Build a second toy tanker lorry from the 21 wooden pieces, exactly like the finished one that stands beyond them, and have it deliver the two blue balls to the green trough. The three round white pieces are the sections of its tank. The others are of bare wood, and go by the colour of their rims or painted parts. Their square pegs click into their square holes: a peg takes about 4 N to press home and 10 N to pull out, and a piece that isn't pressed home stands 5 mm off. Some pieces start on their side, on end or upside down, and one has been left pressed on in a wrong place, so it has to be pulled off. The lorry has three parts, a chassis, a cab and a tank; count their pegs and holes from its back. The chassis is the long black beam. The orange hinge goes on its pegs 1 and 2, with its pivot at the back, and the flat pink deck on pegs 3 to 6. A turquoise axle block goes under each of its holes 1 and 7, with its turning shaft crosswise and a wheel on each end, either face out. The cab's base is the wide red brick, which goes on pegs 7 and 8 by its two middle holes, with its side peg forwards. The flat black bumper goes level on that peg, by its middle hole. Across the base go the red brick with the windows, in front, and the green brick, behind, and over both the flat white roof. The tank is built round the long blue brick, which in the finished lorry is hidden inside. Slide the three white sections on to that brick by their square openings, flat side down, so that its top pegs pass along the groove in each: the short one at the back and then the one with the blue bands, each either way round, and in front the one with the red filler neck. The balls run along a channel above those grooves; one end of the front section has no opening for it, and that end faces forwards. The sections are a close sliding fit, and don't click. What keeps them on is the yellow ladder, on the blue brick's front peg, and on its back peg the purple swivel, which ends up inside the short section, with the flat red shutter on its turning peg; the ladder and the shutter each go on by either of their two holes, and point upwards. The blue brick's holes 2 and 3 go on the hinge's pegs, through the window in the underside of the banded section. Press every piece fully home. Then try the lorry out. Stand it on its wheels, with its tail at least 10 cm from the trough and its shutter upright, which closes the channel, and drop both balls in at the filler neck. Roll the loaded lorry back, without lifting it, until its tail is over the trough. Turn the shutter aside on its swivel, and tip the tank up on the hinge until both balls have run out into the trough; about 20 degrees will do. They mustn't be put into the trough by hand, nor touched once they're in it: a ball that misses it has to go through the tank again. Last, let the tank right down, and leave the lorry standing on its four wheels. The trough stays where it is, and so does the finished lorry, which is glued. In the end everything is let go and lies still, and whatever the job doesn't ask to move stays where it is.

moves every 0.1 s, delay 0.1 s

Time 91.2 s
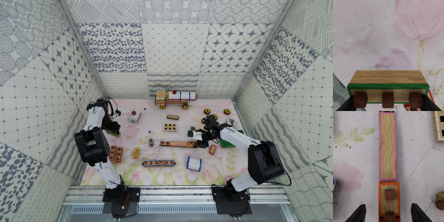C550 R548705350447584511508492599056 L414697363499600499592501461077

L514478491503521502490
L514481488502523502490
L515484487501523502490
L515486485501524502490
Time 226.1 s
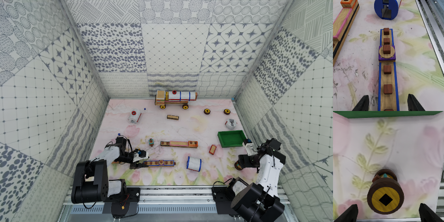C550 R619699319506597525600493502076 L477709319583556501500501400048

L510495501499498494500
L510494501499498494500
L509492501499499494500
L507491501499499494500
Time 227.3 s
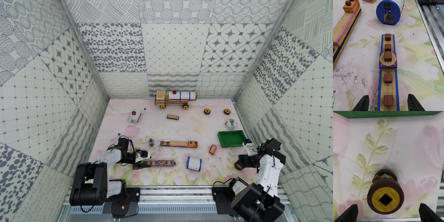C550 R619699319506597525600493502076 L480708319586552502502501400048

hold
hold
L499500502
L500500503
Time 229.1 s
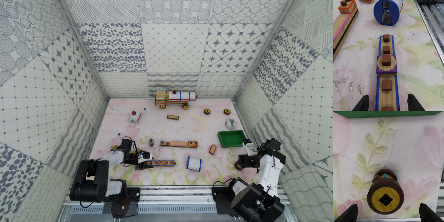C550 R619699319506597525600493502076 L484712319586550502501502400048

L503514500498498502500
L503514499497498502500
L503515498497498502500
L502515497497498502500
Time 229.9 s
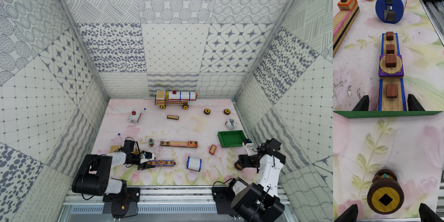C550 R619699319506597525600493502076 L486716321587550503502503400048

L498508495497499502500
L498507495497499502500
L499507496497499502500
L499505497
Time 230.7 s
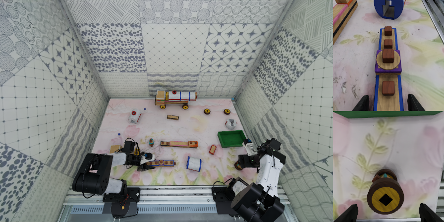C550 R619699319506597525600493502076 L486718320586552502503500400048

hold
L500500499500500500460
L500500499500500500460
L500500499500500500470
L500500500500500500469
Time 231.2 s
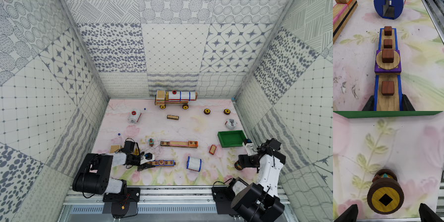C550 R619699319506597525600493502076 L486718320586552502503500400031

L500500500500500500469
hold
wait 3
R494494506501500499474 L500490500505500500490
R488488512503500498474 L500481500509500499490
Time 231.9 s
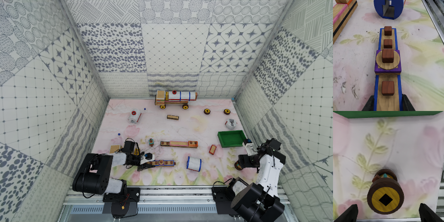C550 R619699319506597525600493502065 L486718320586552503503500400031

R479476526507502496485 L501461500509500499490
R474464536511505495500 L503445501506501498490
R470458543515508496500 L505439502
R469457546518512499500 L506438503
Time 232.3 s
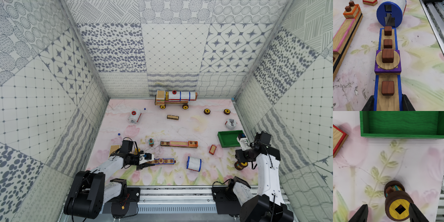C550 R609691329507594534599489509050 L486704321585551509503513401031

R473463541518514501500 L504459500498501500490
R478466537518514503500 L503477498499501502490
R481469534517513504500 L502488499501501503490
R487475528515511503500 L502489502503501503490
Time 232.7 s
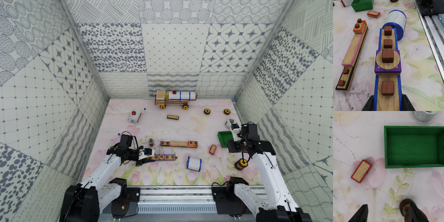C550 R599683338507589546600491504050 L487696321585553507502511401031

R483473527515509505500 L503489509509502503490
R479472527516508506500 L504490512514503504490
R472467530518507508500 L504493514517504505490
R478471527516507506500 L504491515517503504490
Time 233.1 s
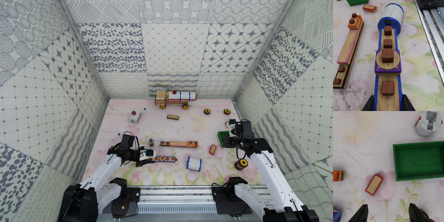C550 R591677344504584555600496499050 L487698320582558506499512401031

R478471525516507508500 L504490518519503504490
R475469524516506510500 L505490519521504504490
R468466524517505512500 L505491520522504505490
R476470521515505510500 L504489518519503503490
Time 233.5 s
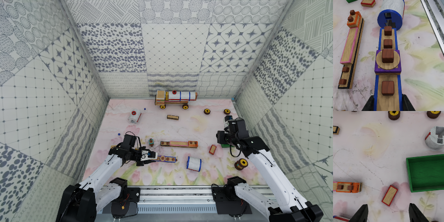C550 R582672349498578563600504498050 L488699322578562510494523403031

R475470518515505512500 L505489519520503503490
R472468517515505514500 L506488520522503504490
R466465516515504515500 L507488521523504504490
R462462514516503518500 L508487522524503504490
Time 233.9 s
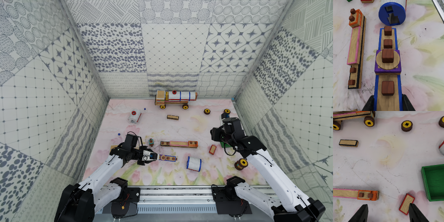C550 R572667351489571569599515499050 L488700325574565515489534407031

R462462513515503519500 L508487524525502504490
R465464511514503519500 L508486523525502504490
R465463508513503521500 L508484524526501504490
R463461506512503522500 L508482525527500503490
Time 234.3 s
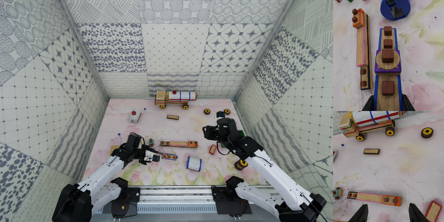C550 R560661352477563574595530503050 L490700328570567524483548414031

R467464504511503521500 L508481524525500502490
R466463501510502523500 L509477525527499501490
R465462499509502524500 L511474526528499501490
R470465499508501522500 L511473523526499500490
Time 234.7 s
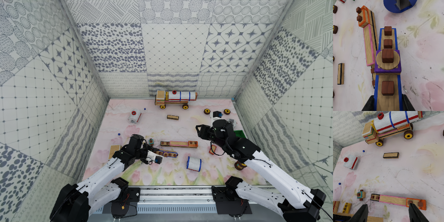C550 R549655350465554576588547507050 L492699332567566534478561424031

R470465495507501523500 L511469524528498499490
R469465492506500525500 L511465525530497498490
R473469492506500522500 L510466523526497497490
R473470489504499524500 L511460523528496496490
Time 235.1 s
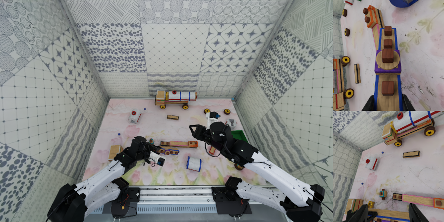C550 R537648345450544575576564513050 L495696335564561547474575439031

R473472486502499526500 L512455523530494495490
R479476489502499521500 L510458519526495494490
R478476486501499523500 L509452519528494492490
R477474483500498525500 L508447518530492491490
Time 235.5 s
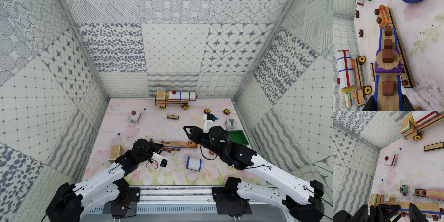C550 R530644341441536573564575515050 L497692337563553556474583451031

R474475476498495528500 L509440514533491489490
R474474474496494530500 L509434512534490486490
R480475477494494530500 L503429510533487483490
R482477477493494530500 L499426507532485480490
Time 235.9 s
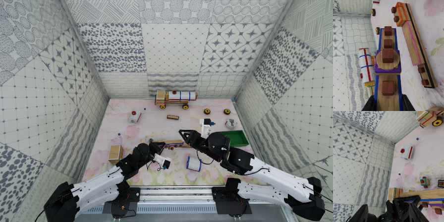C550 R522641332429525566543589514050 L501683338563535570478594473031

R483480485495495525500 L493423502530483477490
R481482491497496519500 L488422499528482475490
R486484497499498514500 L479424495524481472490
R491487499500498510500 L472427492521480470490
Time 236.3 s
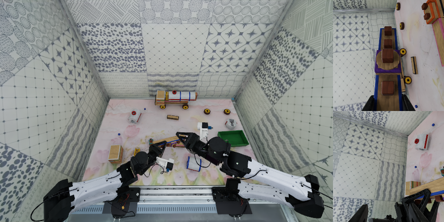C550 R517640329423517562528595509050 L502670334560510580491599494031

R496488498501499507500 L469433493517480470490
R498489498502499506500 L468439494513481471490
R498491499502500505500 L474443502509485476490
R499491499502500505500 L480446507506488481490
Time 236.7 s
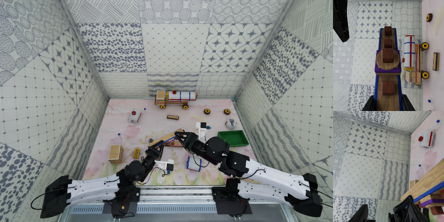C550 R516638329422514561525596510050 L498659330550491586508600506031

R499493499501500504500 L487449510505492485490
R499495499 L491449509504494486490
R500497499 L494455508504496488490
L495463506503497491490
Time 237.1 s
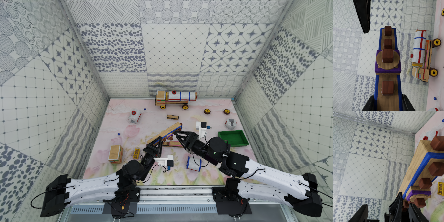C550 R516636329421511561522597510050 L497651332545486588513599509031

L495467505503497492490
L496466504503498491490
L496465504503498491490
L496465505503498491490
